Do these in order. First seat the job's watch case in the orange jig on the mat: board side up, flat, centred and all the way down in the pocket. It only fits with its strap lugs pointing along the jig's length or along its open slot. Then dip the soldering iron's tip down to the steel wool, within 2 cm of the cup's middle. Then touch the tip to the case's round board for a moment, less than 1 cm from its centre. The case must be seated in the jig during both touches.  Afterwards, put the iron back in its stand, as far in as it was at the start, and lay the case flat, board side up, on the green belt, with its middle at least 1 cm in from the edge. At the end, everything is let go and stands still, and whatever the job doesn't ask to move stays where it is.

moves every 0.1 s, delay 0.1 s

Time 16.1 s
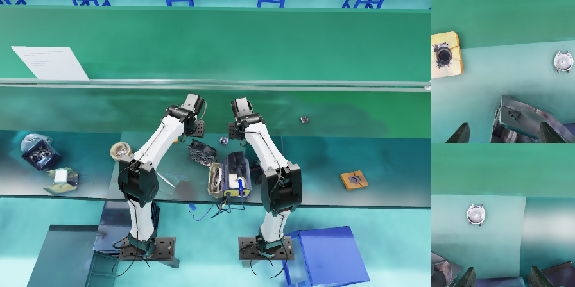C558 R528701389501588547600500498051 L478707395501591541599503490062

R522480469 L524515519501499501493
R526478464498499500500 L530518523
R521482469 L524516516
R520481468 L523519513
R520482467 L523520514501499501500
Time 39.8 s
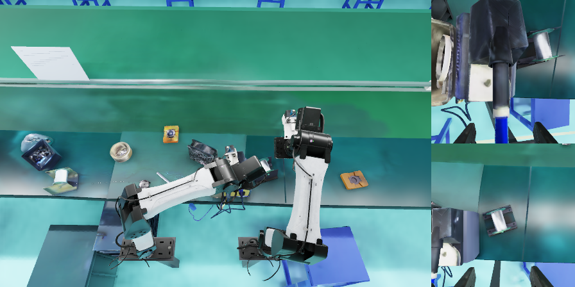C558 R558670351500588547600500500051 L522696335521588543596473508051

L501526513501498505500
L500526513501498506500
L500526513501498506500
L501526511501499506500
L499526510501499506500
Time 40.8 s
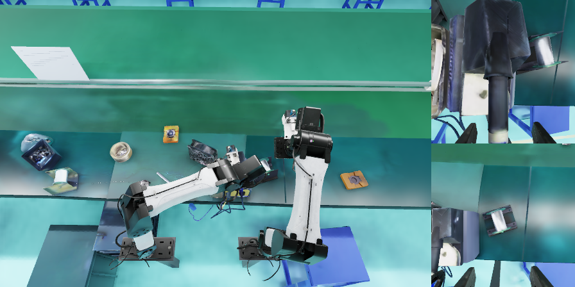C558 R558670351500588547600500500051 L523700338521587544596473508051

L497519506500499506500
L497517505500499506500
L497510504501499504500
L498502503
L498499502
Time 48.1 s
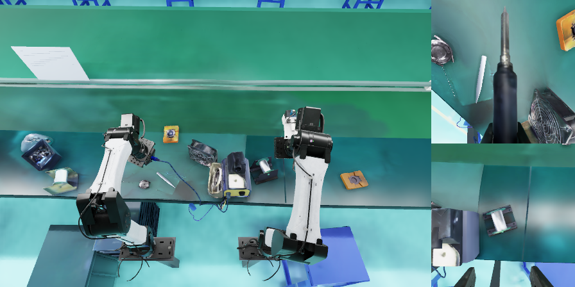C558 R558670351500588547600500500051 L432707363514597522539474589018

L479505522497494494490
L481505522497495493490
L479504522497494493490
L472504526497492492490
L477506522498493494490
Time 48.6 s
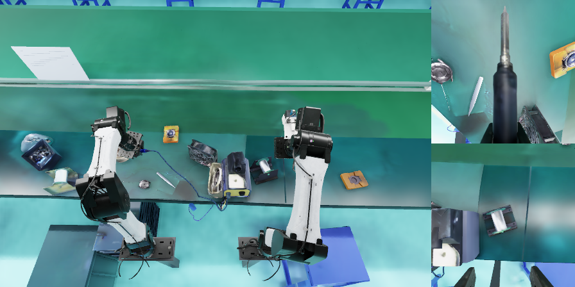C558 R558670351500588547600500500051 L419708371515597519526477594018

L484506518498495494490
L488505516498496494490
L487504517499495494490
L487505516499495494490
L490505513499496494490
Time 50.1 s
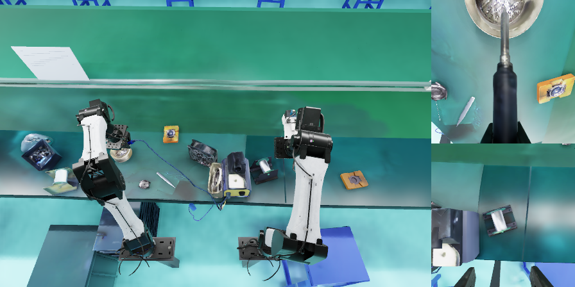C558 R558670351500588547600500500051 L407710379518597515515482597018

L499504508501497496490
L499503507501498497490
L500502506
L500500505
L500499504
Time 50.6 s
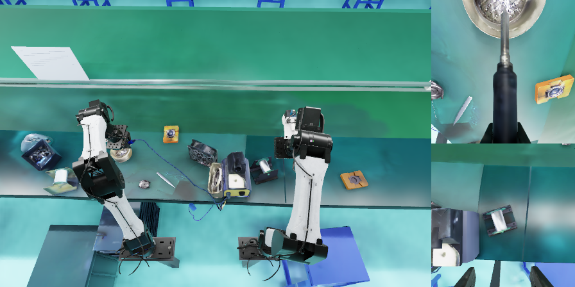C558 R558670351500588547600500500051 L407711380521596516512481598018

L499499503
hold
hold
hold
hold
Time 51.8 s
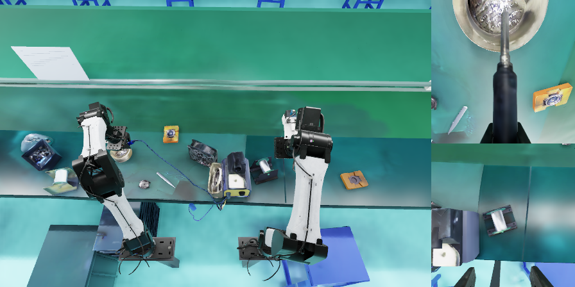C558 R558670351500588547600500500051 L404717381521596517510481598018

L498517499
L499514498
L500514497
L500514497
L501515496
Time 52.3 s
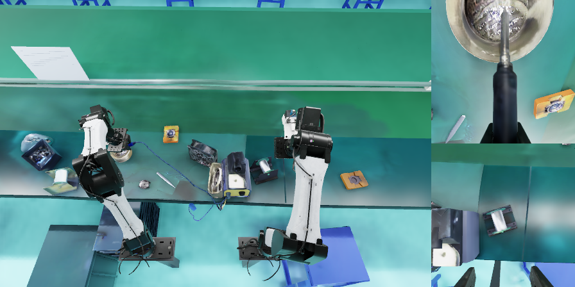C558 R558670351500588547600500500051 L403721382520596518510479597018

L501515496
L501512496
L501509496
L501507495
L502507494
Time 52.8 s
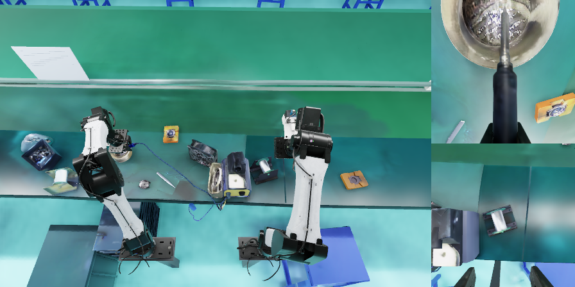C558 R558670351500588547600500500051 L403723383520596518510479597018

L502507494
L502505495
L501502496
L501501497
L501501497
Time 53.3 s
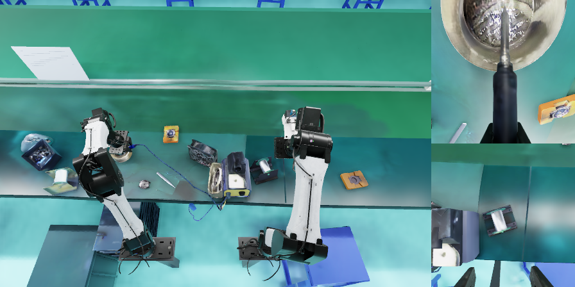C558 R558670351500588547600500500051 L403724382521596518512480597018

L501501497
L501501497
L501500498
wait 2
L500502499
L499503500
L499503500
L499503500
L500489499
L502475499
L503454498
L504438499
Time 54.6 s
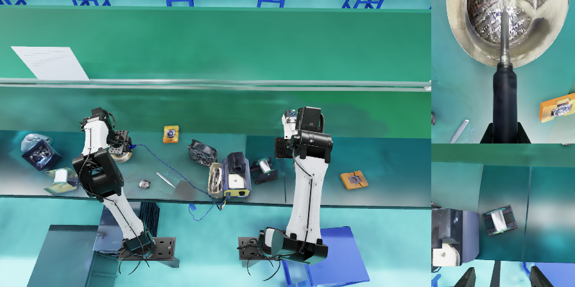C558 R558670351500588547600500500051 L404718381521596516512481597018

L518451504502504501490
L533472506501508501490
L542491507500510501490
L545496512502512502490
L542500515504511503490
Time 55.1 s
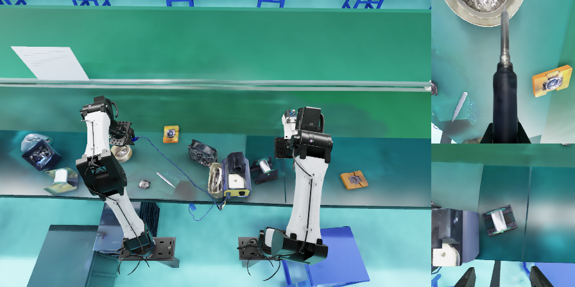C558 R558670351500588547600500500051 L415710383523596514522481596018

L541503517505511504490
L541505518505511504490
L542504519505512504490
L543505520505512504490
L542508520504512504490
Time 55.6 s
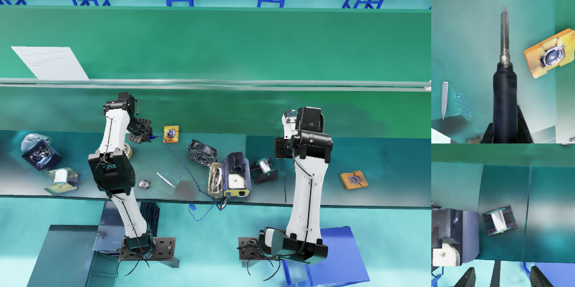C558 R558670351500588547600500500051 L432712388523596512538479590018

L542508521505512504490
L539505522506512504490
L529500519506509503490
L524499517506507503490
L521499515505507503490
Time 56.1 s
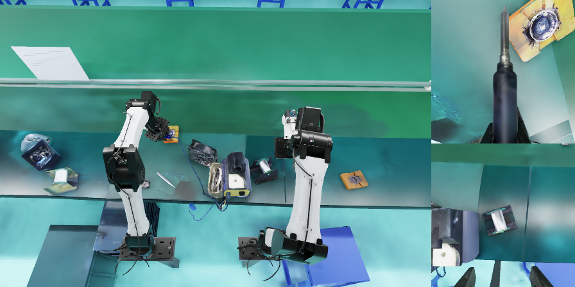C558 R558670351500588547600500500051 L446716392523597511551479584018

L521500514505507503490
L520501514505507502490
L519500511504506502490
L515498511504506502490
L514497512505505502490
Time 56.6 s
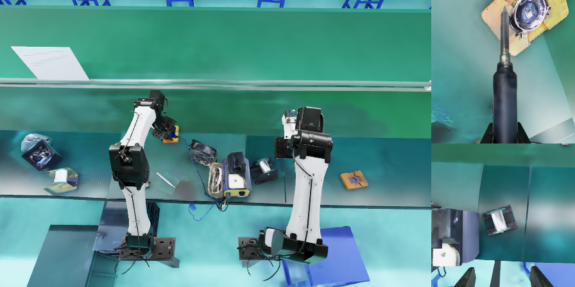C558 R558670351500588547600500500051 L451718395523597511555478581018

L513498510504505502490
L514499509504505502490
L514499509504505502490
L511498508504505502490
L508496508504504502490
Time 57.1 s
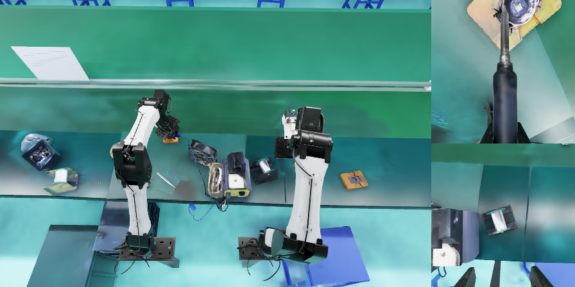C558 R558670351500588547600500500051 L454719396523597510558478579018

L506496508504503502490
L506496507504503502490
L506497506503503502490
L506497506503503502490
L505497506503503501490
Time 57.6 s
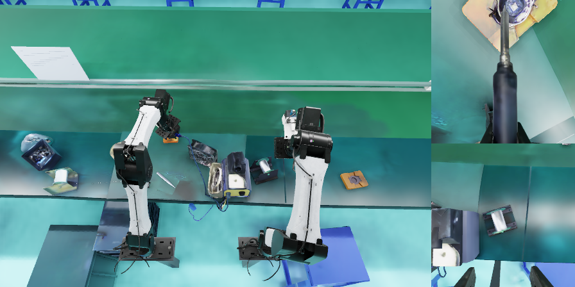C558 R558670351500588547600500500051 L455718397522597512560477577018

L503498503
L500499502
hold
hold
L502506503
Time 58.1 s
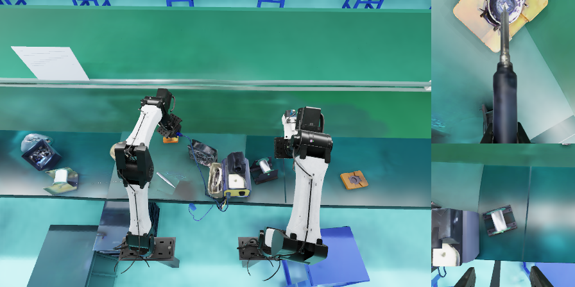C558 R558670351500588547600500500051 L456718397521597513561477576018

L503511504
L504514504
L504516502
L503515499
L502515497
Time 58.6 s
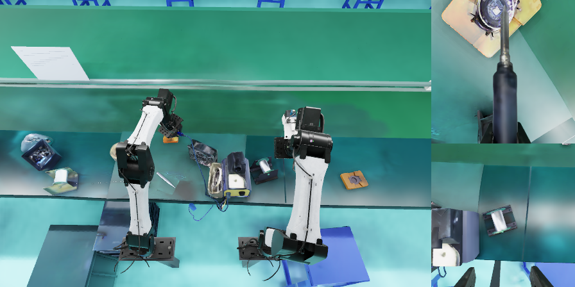C558 R558670351500588547600500500051 L457720400522597515561475575018

L501515496
L501516496
L501515496
L501511496
L500509496
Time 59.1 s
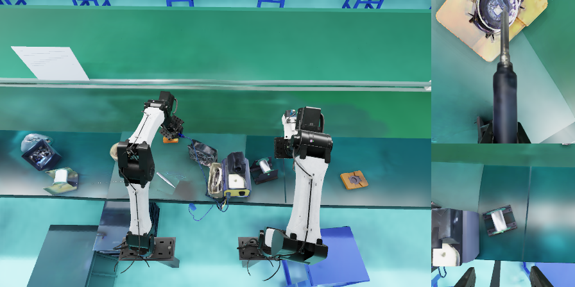C558 R558670351500588547600500500051 L457724400522597514561475575018

L500507496
L500506495
L500506495497498500490
L500507494497498500490
L500505495
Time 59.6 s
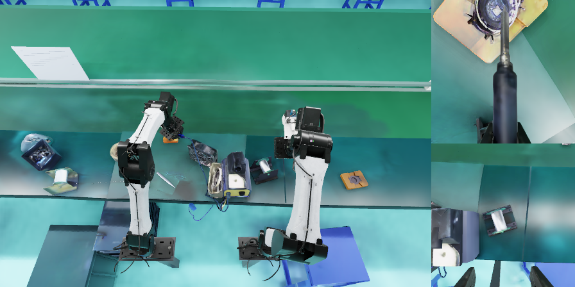C558 R558670351500588547600500500051 L457725400521597514561475575018

L500504496
L500502497
L500502497
L499502497
L499502497
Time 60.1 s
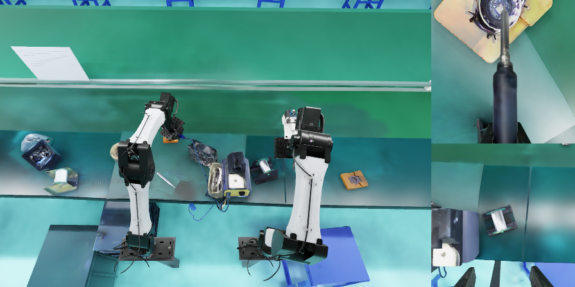C558 R558670351500588547600500500051 L457725400521597514561476576018

L499502497
L499502497
L499501497
L500501498
L500501498
hold
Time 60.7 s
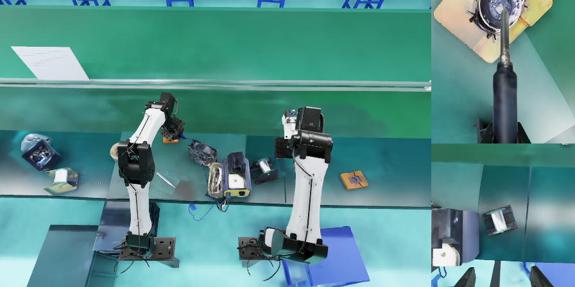C558 R558670351500588547600500500051 L457725400521597514561475576018

L500501498
hold
hold
L499501498
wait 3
L500503497
L499505496
L499504496
L499504496
L500504496
L500503496
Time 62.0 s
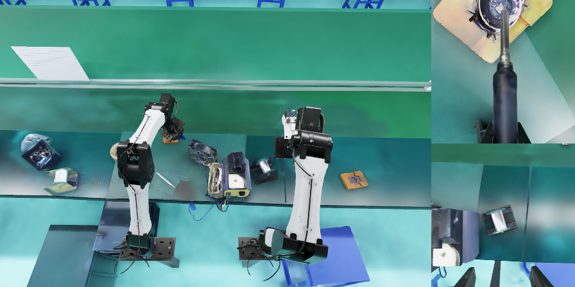C558 R558670351500588547600500500051 L457725399521596516561474575018

L500494497
L499485497
L499471497
L500459500
L506451496505503501490
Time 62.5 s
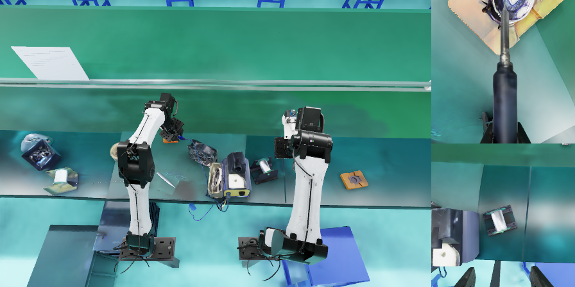C558 R558670351500588547600500500051 L457722396521597509560481578018

L512449489509506502490
L517455478511507503490
L522451474514509503490
L521451479517508502490
L521455484519508502490
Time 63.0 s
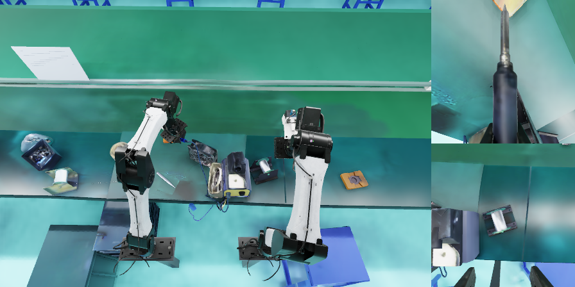C558 R558670351500588547600500500051 L463712384518598507566482573018

L520462484518508502490
L522464483519509502490
L518466492518507501490
L519466492519507500490
L520468491519507500490
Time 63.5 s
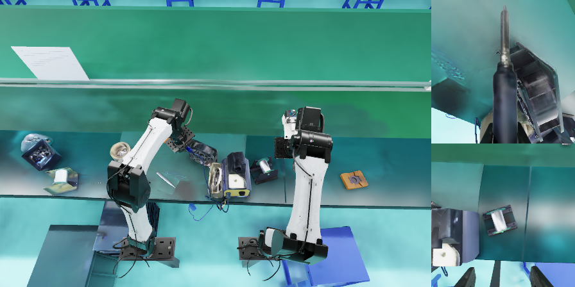C558 R558670351500588547600500500051 L470706371515598513574480565018

L523469484519508501490
L521469491518506500490
L521470491518506499490
L522473489518506498490
L524475483517507499490
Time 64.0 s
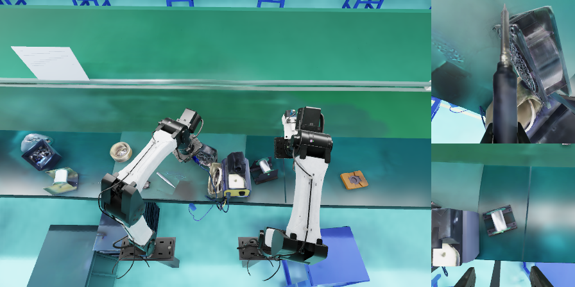C558 R558670351500588547600500500051 L479703357512598518581480554018

L523473489517506497490
L523474491517505497490
L523478489516505497490
L526479483516506497490
L524478489515506496490
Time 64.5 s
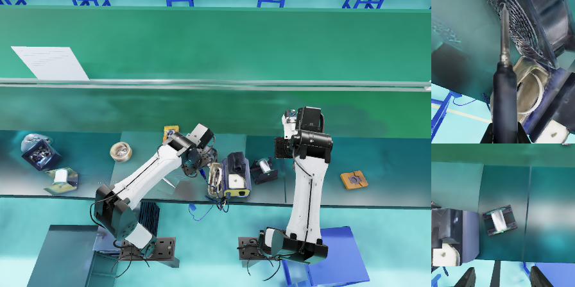C558 R558670351500588547600500500051 L487703345511597523588480544018

L524478489515505495490
L526479488514505495490
L530481481514506495490
L526480487513505494490
L526480488512504494490
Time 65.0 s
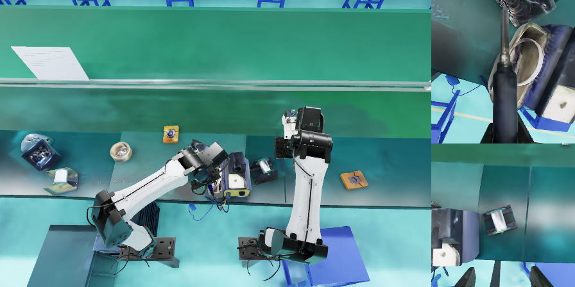C558 R558670351500588547600500500051 L494704333511596526592481534018

L528479487512504493490
L533479481512506494490
L529480486511505493490
L530479487510505494490
L533479487510505495490
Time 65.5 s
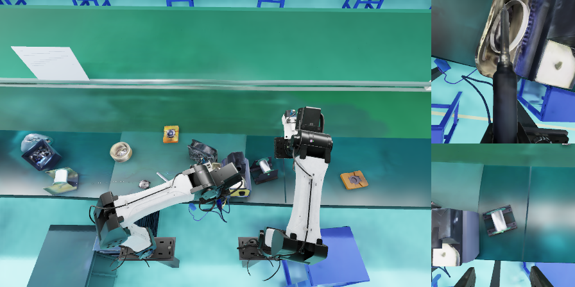C558 R558670351500588547600500500051 L501703323512595529595480526018

L539478482509507496490
L535477487508506494490
L534475492508505494490
L533473495508505494490
L535472496508505494490
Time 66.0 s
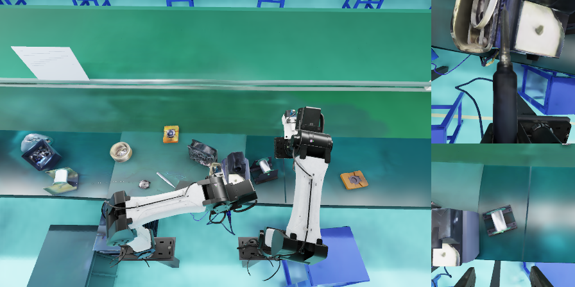C558 R558670351500588547600500500051 L513702314512594531597483516018

L533474495507506494490
L527475498506504495490
L523477500506504495490
L520478501506503494490
L516481505506503494490
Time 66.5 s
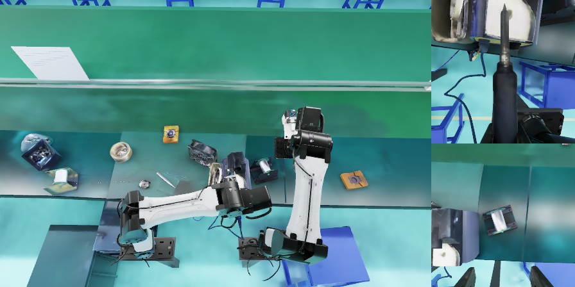C558 R558670351500588547600500500051 L519700312512594532598484511018

L514483509505502493490
L514485513505501492490
L514486514505501492490
L514488515505502492490
L513488513505502493490
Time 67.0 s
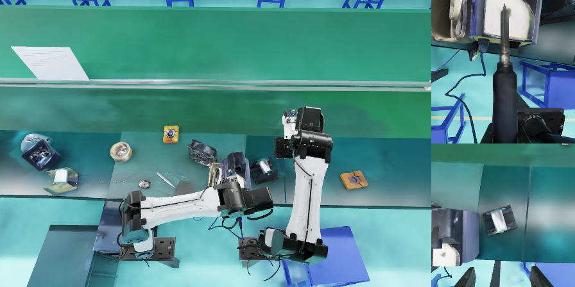C558 R558670351500588547600500500051 L519700312511594532598484511018

L513487511505503493490
L514486509505503493490
L514486509504503493490
L513485509504502493490
L513486509504502493490
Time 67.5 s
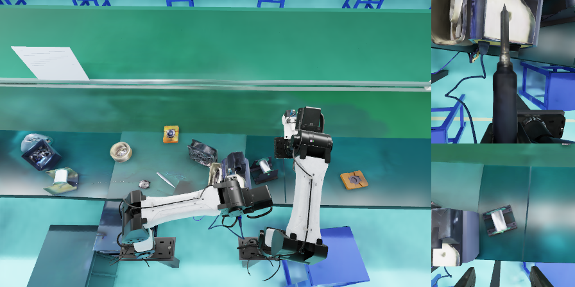C558 R558670351500588547600500500051 L519700313512594532598484511018

L513486507504502493490
L511487506504502494490
L507489504503501496490
L503493503502500497490
L500496501
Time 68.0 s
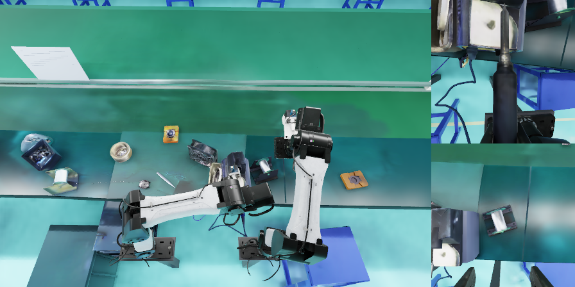C558 R558670351500588547600500500051 L523698315517592535597479508018

L499498500
L498498500
L498499499
L498499499
L498499499
L498499499
hold
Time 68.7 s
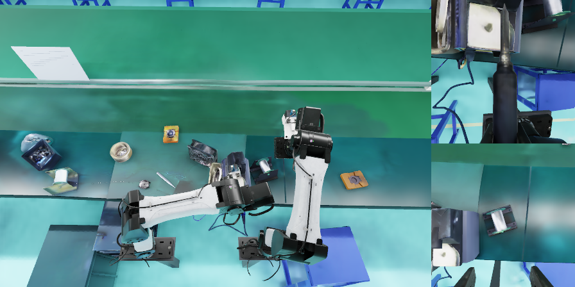C558 R558670351500588547600500500051 L523697315518592535597477508018

L499502500
L499502500
L499502500
L499505509
L500508519498500501490
L500509525
L503510524497502501490
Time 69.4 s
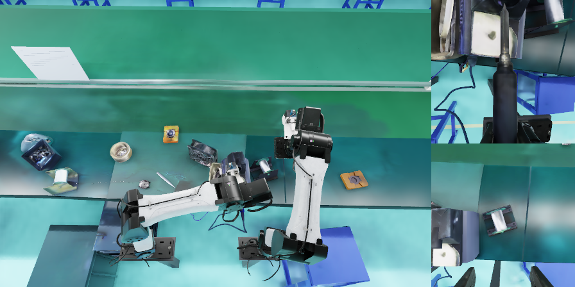C558 R558670351500588547600500500051 L521697321518592535597477511018

L505512519498503501490
L505513519499503502490
L505511513500503502490
L505511511500503502490
L505511510500503501490
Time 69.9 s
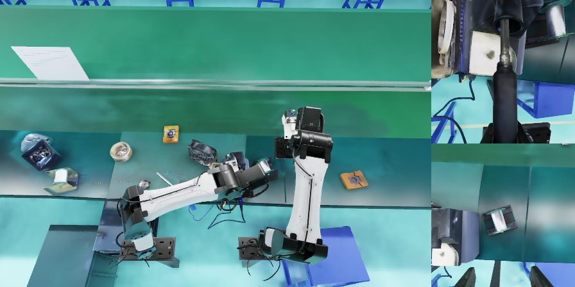C558 R558670351500588547600500500051 L521699326518592534597477510018

L505511509
L505511510
L505510510
L505510509
L505510510
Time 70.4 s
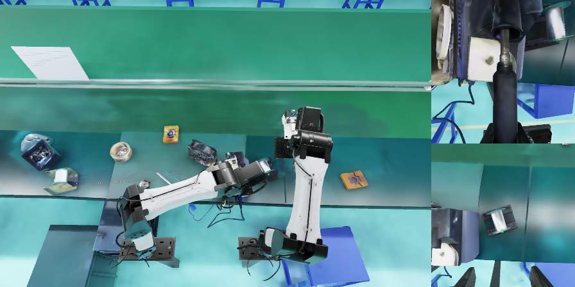C558 R558670351500588547600500500051 L521700328519592533597477509018

L504510510
L504510510
L504510510500501502490
L504509509
L504509507
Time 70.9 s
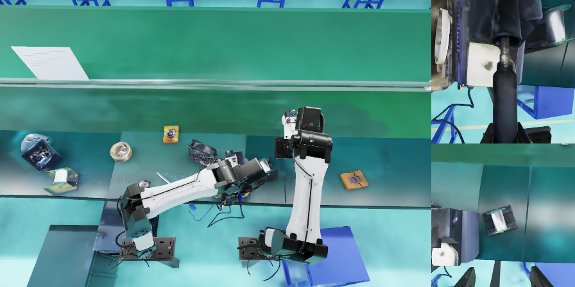C558 R558670351500588547600500500051 L521700330519592533597476509018

L504508505
L504507504
L504507504
L504507504
L504505503
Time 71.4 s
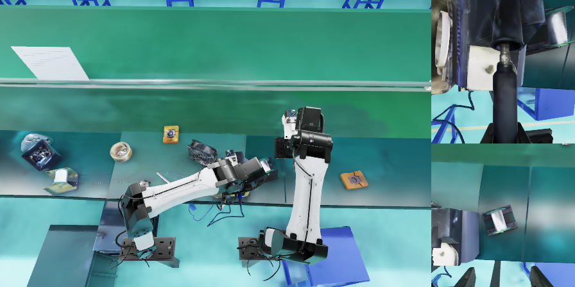C558 R558670351500588547600500500051 L521702331518593533597478509018

L503502501
hold
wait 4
L500500502
L500501505499501500490
L499502507
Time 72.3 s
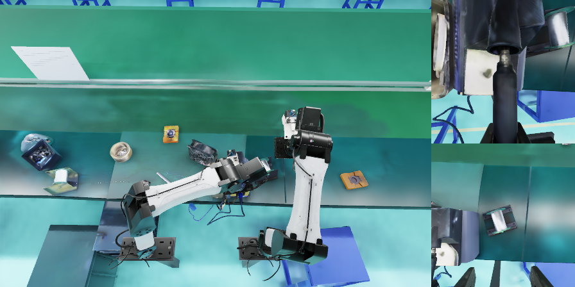C558 R558670351500588547600500500051 L522703333517593533597479508018

L499501506498502499490
L500501502
hold
L501500498
L501500498
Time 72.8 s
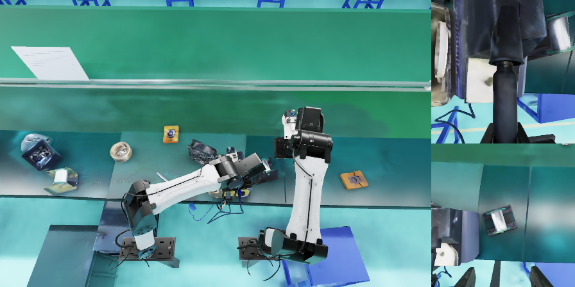C558 R558670351500588547600500500051 L521703334518593532597479507018

L501500498
L501501498
L501500498
L501500498
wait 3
L500502503
L500502507
L500503510
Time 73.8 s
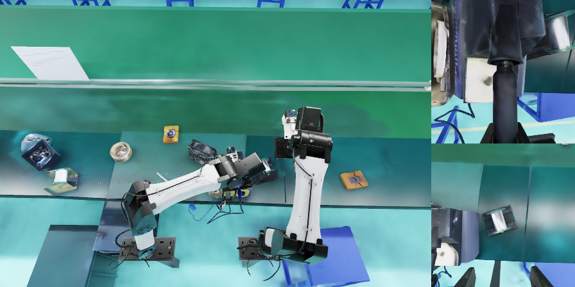C558 R558670351500588547600500500051 L521703334518593532597478507018

L500504511499500500490
L501505512
L501505511
L501505512499500502490
L501504510
